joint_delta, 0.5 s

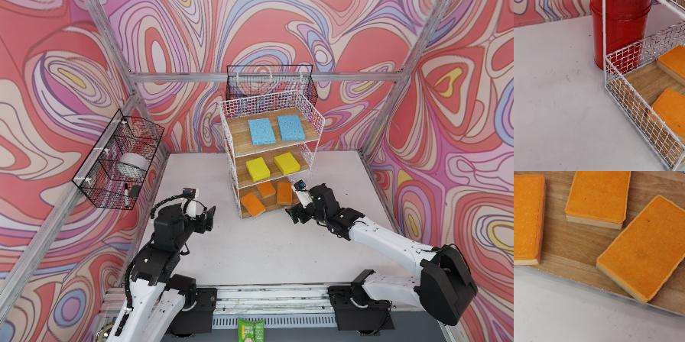R joints 34 70 42 -12 1 0, 300 -104 153, 64 41 -65, 55 -84 1, 91. L joints -14 30 39 -33 0 0, 238 245 253, 88 -21 -42, -24 -97 0, 90. Camera -132 57 884, 64 -1 -77, -1 -100 0

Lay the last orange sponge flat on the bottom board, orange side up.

R500498497500494500501 L500500500500500500501
